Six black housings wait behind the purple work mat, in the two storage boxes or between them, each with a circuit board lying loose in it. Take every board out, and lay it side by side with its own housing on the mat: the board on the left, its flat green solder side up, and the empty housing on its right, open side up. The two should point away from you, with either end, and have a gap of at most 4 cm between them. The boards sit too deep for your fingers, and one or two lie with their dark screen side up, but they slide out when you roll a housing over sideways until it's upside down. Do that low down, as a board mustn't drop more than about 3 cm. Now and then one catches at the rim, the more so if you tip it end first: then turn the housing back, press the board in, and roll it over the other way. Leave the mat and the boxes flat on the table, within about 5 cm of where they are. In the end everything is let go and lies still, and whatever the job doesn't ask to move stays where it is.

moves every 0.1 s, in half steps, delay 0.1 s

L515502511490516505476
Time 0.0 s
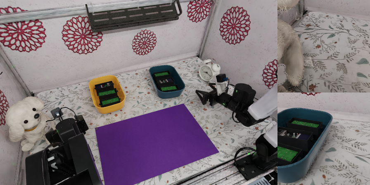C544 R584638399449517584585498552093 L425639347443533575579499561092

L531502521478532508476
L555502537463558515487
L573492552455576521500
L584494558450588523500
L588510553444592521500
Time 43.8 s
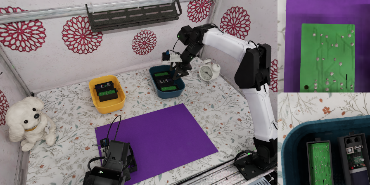C544 R545630414458591504488490599068 L479659306487589544595499532035

R520594498487490477500 L497500491497498501515
R520568490484494484500 L497498489497498501515
R518534483487496489500 L501500490495498503513
R515520480488498492500 L504504487493498502500
R515520480485498493500 L503504486493498502500
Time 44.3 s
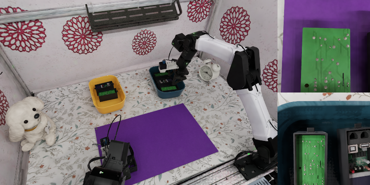C544 R546641418467594504481489598068 L479659308487588546595497531048

R514520477485500493500 L496502486493496502500
R514520477485500493500 L492502485492496504500
R515520475485500493500 L493504483492496504500
R513518479487500494500 L495504484492498504500
R510514484489500496500 L495504484491498503500
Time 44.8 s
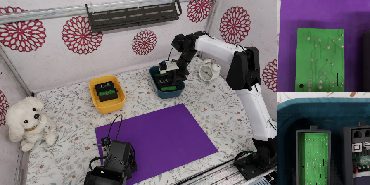C544 R547642417468595502481491598068 L480658308487588547595497532048

R506508489492500497500 L496502486493498502500
R500504494 L497500491
R496496499 L499498496
R495492503
R497492503 L501496503
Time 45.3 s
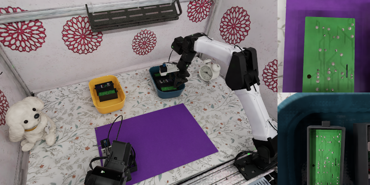C544 R548644415471596498480496598068 L479659305486589543594499533048

R497494501 L501498503
hold
hold
hold
R489502503501502503489
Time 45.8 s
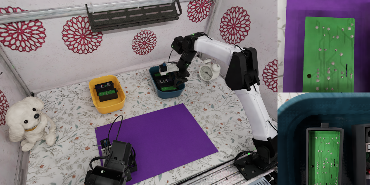C544 R548643415470595498480496598068 L479659306486589543594499533048

R475508504503506503489
R468532500502506501494
R462556494498506499500
R470576488492504497500
R480584491491504497500
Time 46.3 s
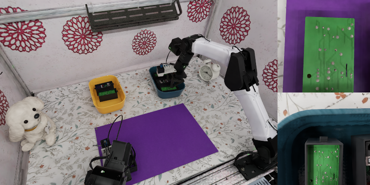C544 R543646414469595498481495598058 L479659306486589543594499533048

R490566499492504497500
R493546502
R497526503
R497516501
R500514500
